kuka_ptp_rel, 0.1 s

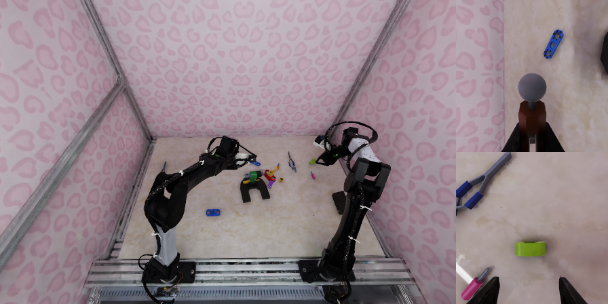R joints -22 136 119 -59 -25 -61, 505 -429 68, 35 31 -88, 67 -74 1, 56. L joints -31 109 83 -16 -2 67, 459 31 152, 65 -35 -68, -73 -2 -69, 20. Camera -133 67 872, 66 0 -75, -1 -100 -1

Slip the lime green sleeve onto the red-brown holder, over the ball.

R: PTP_REL {A1 0.04, A2 -0.18, A3 -0.14, A4 0.13, A5 -0.02, A6 0.10}
R: GRIP(55.9)
L: PTP_REL {A1 -0.57, A2 -1.71, A3 -4.51, A4 6.36, A5 0.12, A6 1.13}
L: GRIP(0.0)
